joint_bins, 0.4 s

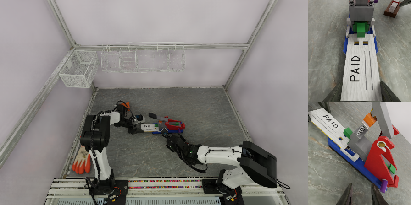R joints 60 84 35 6 36 -6, 261 -46 88, 80 23 -55, 52 -71 47, 30. L joints -4 112 63 -31 56 78, 342 137 44, 3 -83 -56, -100 -4 1, 56. Camera -118 54 881, 63 0 -78, -1 -100 -1

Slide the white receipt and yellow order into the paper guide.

128 128 128 128 128 128 86 120 127 126 140 126 115 146
